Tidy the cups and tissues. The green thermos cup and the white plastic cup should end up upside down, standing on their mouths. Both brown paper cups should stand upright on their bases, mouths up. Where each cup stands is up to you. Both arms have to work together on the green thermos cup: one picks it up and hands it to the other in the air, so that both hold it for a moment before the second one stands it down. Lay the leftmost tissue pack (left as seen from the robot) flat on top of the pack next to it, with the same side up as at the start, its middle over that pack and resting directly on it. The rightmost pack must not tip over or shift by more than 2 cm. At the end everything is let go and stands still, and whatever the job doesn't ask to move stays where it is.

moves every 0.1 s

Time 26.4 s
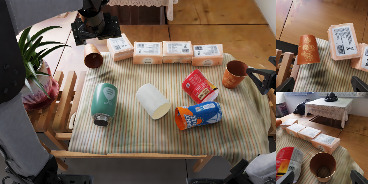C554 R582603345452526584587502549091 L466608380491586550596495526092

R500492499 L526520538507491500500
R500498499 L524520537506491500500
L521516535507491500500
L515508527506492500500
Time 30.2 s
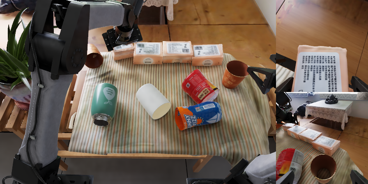C554 R582602345452525584587501549091 L480633405485583554592492538092

L493509508
L493510508
L493508506
L493506505
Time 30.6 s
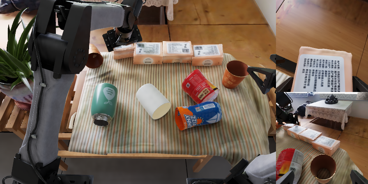C554 R582602345452525584587501549091 L480635406485582555592491538092

L493505503
L494505503
L494505502
L494505502
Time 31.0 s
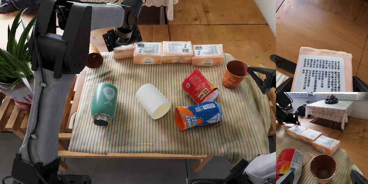C554 R582602345452525584587501549091 L480635407485582555592491538092

L493504502
L493504502
L494504501
L497503500
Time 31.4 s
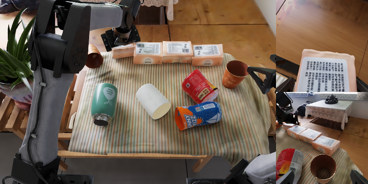C554 R582602345452525584587501549091 L478636407485582554592492538092

L500502499
L502501499
L501501499
hold
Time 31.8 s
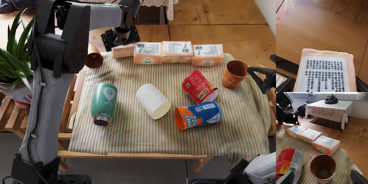C554 R582602345452525584587501549091 L478636407485583554593492537092

hold
hold
hold
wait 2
L500500499500499500495
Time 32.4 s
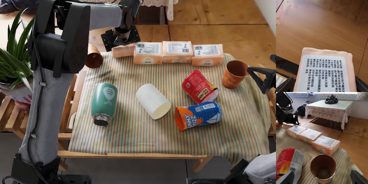C554 R582602345452525584587501549091 L478636407486583554593492537091

L500500499500499500495
L500500499500499500491
L500500499500499500491
L500500499500499500491
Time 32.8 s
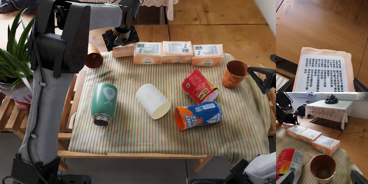C554 R582602345452525584587501549091 L478636407486583554593492537082

L500500499500499500491
L500500499500499501491
L500500499500499501491
L500500499500499500495
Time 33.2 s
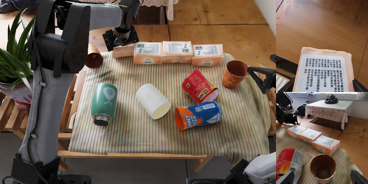C554 R582602345452525584587501549091 L478636407486583554593492537080

L499500499500499500495
L498490498500499501495
L498481496500500501506
L497466495
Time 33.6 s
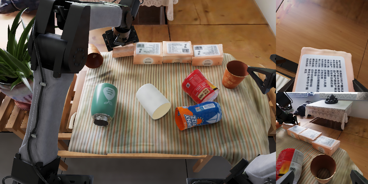C554 R582602345452525584587501549091 L478636407485584553592493538080

L497452495
L499438497
L501426499504500499500
L508426498505501500500
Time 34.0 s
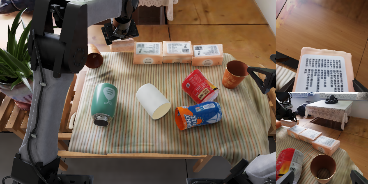C554 R582602345452525584587501549091 L478627407484585551592494538080

L513432494504502500500
L524449487503503502500
L536465481502505503500
L543481477501506504500
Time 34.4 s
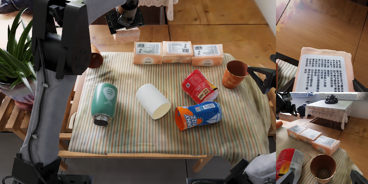C554 R582602345452525584587501549091 L486616405486584553594495534080

L543489479500506504500
L532492485501504503500
L524499491501502503500
L517507492500501504500
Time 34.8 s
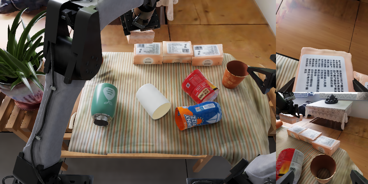C554 R582602345452525584587501549091 L498615400488583554596496528080

L515510493500501504500
L513507494
L510504495
L506504497
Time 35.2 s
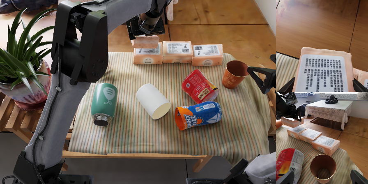C554 R582602345452525584587501549091 L501618398487584553596498527080

L504505498
L503508498
L504511497
L505513497
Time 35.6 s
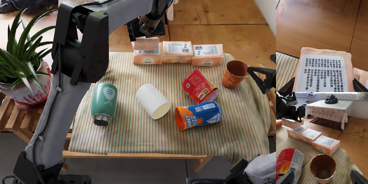C554 R582602345452525584587501549091 L502620398486584552596499528080

L506510498
L506506499
L504503500
L503503500
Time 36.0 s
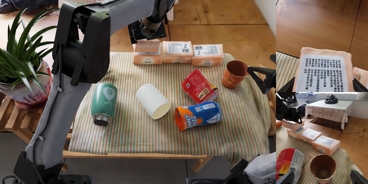C554 R582602345452525584587501549091 L502622397486584552596499528080

L503502500
L502501500
L502501500
L502501500
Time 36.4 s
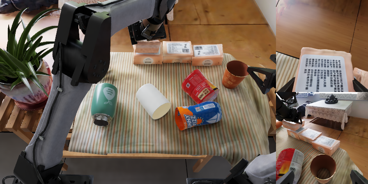C554 R582602345452525584587501549091 L503623397485583553596499528080

L502499500
L501498500
hold
hold
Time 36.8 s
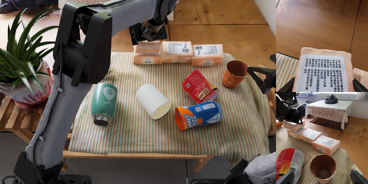C554 R582602345452525584587501549091 L503623398485583554596499528080

L500498500
L500498500
L500498500
L500498499
L500498499
L500498499
L500498500
L500498500
L500498500
L500498500
L500498500
L500498500
L500498500
L500498500
L502493501503501499500
L504488503506500498500
L506487502510500496500
L507484502514500494500
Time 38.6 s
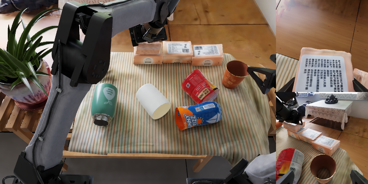C554 R582602345452525584587501549091 L503624397485581556596498528080

L506487500515499493500
L506489501514499493500
L506492502512499493500
L506493502511500493500
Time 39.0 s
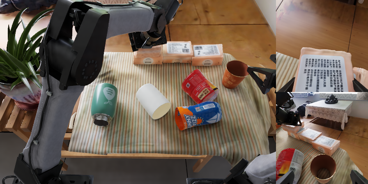C554 R582602345452525584587501549091 L503624395487576564596493528080

L505493501510500494500
L505494500510500494500
L505495499508500495500
L505494500506501496500
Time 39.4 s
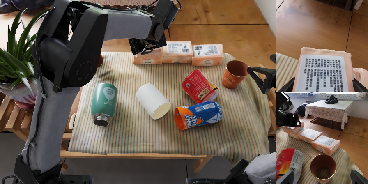C554 R582602345452525584587501549092 L503625395489572569595488528080

L505493501504501497500
L505493501503501497500
L504493501503501497500
L503493501503501498500
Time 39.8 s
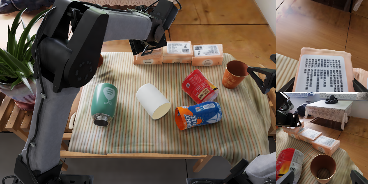C554 R582602345452525584587501549092 L504625395489571570595487528080

L503493501502501498500
L503493501
L503494501
L503495501
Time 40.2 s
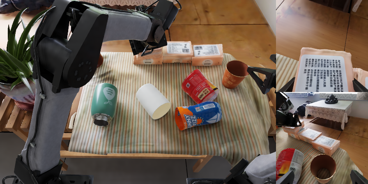C554 R582602345452525584587501549092 L504624395490570570595486528080

L502496501
L501497501
L500498501
hold
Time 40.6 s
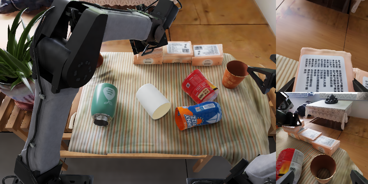C554 R582602345452525584587501549092 L504624395491570571595485527080

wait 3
L500503500
L500506500
L499505500
L499504500
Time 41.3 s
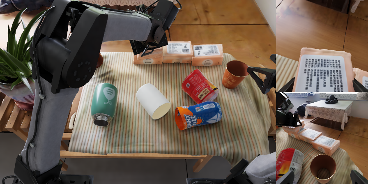C554 R582602345452525584587501549092 L505624395491570571595484527080

L499503500500500500514
L499503500500500500512
L499503500500500500508
L499503500
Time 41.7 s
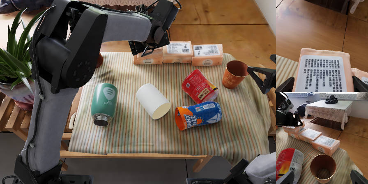C554 R582602345452525584587501549092 L505624395492569572595483527091

L499504500
L499504499
L499496495
L500489491
L501479484
L503471478
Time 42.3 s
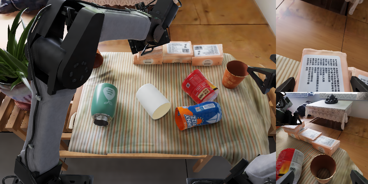C554 R582602345452525584587501549092 L505621394492569572595483527091

L504472471496499501500
L503477468494498501500
L499490465488497501500
L497496464484496500500
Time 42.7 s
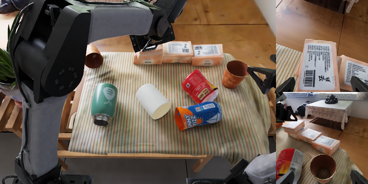C554 R582602345452525584587501549092 L507612385494572569595482526091

L497500463480495498500
L498502461476494495500
L498503458473494494500
L497505455471494493500
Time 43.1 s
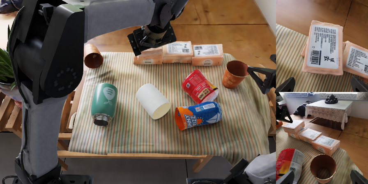C554 R582602345452525584587501549092 L508612376496584555593482534091

L495509452470494494500
L493512451468494495500
L492511451468494495500
L493510452468494494500
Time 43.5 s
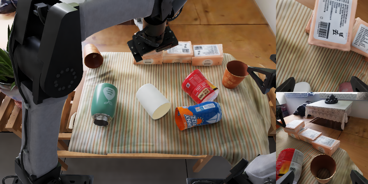C554 R582602345452525584587501549092 L509613364503594533590483540091

L491512453467493495500
L489513453466493495500
L490511456468493496500
L491513458470494497500
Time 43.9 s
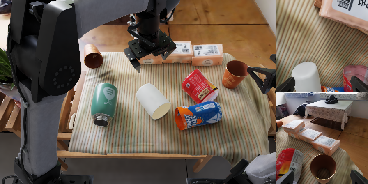C554 R582602345452525584587501549092 L507614354509599510587487547091

L492512463473495498500
L494511472479496500500
L492512475480496501500
L490513478481496501500
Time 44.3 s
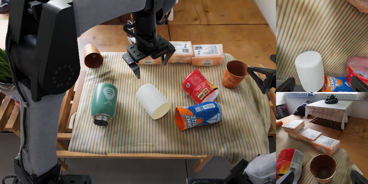C554 R582602345452525584587501549092 L508614348514599498586489550091

L488514479481496502500
L487516479482496502500
L487517478482497503500
L487518476481497503500
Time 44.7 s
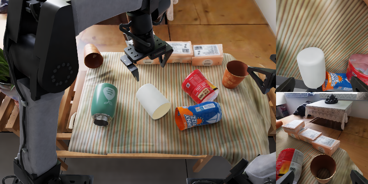C554 R582602345452525584587501549092 L507614346517598491584490553091

L487516477482497503500
L488515479484498504500
L489514481485498505500
L490513483487499505500
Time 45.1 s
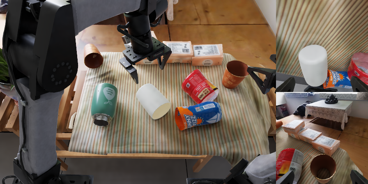C554 R582602345452525584587501549092 L506615344519597487584491554091

L490513484487499505500
L490513485488499505500
L490513485488499505500
L490513487489499505500
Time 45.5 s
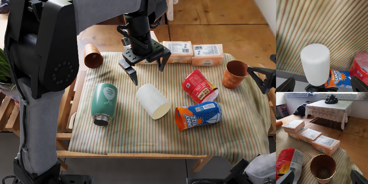C554 R582602345452525584587501549092 L505617343518597483584495555091

L492510489491499504500
L495504492494500503500
L497500495
L499498498
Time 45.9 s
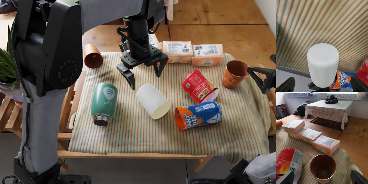C554 R582602345452525584587501549092 L503619340514596476583501556091

hold
L502499502
L502499502
L502499503
L502498503
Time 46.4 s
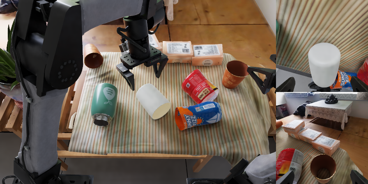C554 R582602345452525584587501549092 L503619340514596475583502555091

L502499502
L501499502
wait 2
L502507499
L503513497
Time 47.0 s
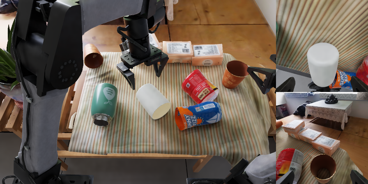C554 R582602345452525584587501549092 L503619340515596476583501555091

L503520496
L503525495
L504525496
L507525496
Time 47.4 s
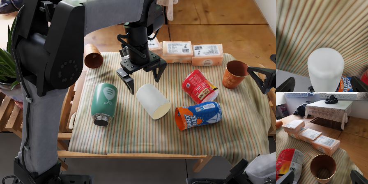C554 R582602345452525584587501549092 L503624339514596475583502555091

L508525495
L509525495
L509523495
L508522496
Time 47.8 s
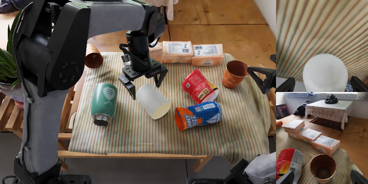C554 R582602345452525584587501549092 L504630338514596476584501554091

L507521495
L506519495
L506516495
L505513495
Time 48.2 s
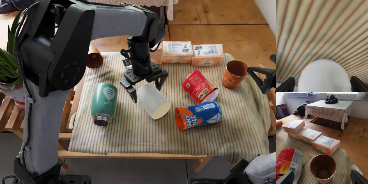C554 R582602345452525584587501549092 L505633338514596476584501554091

L504511495500498500495
L503509495500498500495
L503508495500498500494
L503508495500499500494
